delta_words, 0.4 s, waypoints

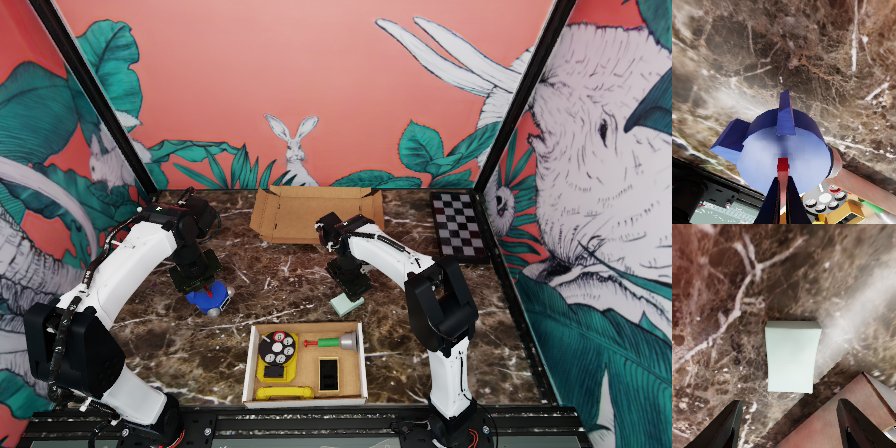R 34 794 437, 0 100 1, 58 1 -81, 65. L -302 717 396, -1 100 -1, 82 1 57, 7. Camera 870, 0 77 64, 100 0 0

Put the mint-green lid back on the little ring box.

R right 3 down 13 near 5 tipnear 2 cw 1 open 1 L tipaway 0 close 7
